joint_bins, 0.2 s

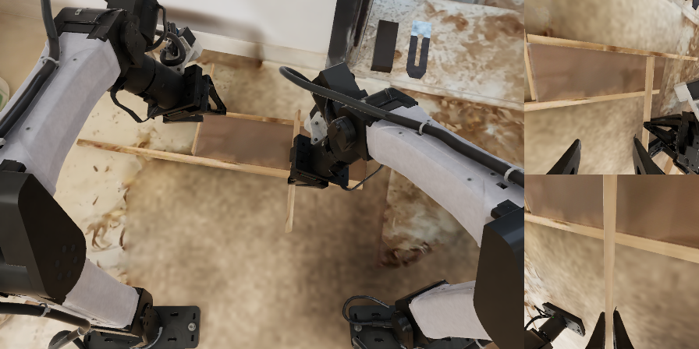R joints 23 89 57 -47 -25 34, 244 -41 84, -1 47 -88, -12 -87 -47, 5. L joints -7 97 84 -66 30 -7, 337 105 165, 11 -51 -85, -9 -86 50, 45. Camera -9 -11 704, 39 4 -92, 0 -100 -5

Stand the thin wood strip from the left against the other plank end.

124 126 125 123 137 122 0 127 125 129 127 117 127 127
